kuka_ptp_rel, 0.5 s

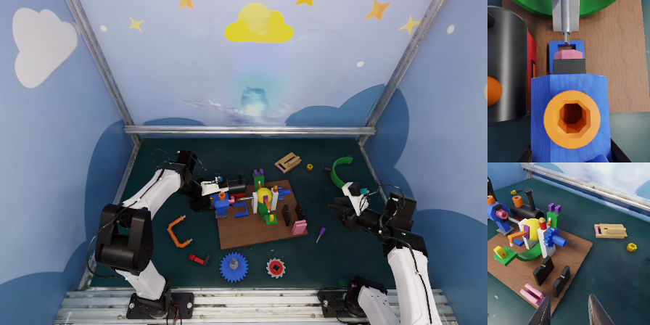R joints -18 46 36 -32 -51 -35, 251 -249 208, 69 59 -41, 65 -76 0, 33. L joints -10 95 70 -53 29 66, 315 162 113, 9 -50 -86, -99 -17 0, 57. Camera -132 60 879, 64 -2 -77, -1 -100 2

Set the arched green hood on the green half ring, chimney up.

R: PTP_REL {A1 0.00, A2 0.00, A3 0.00, A4 0.00, A5 0.00, A6 0.10}
R: GRIP(32.5)
L: PTP_REL {A1 -1.71, A2 0.41, A3 -0.52, A4 2.44, A5 -0.47, A6 -1.99}
L: GRIP(44.4)
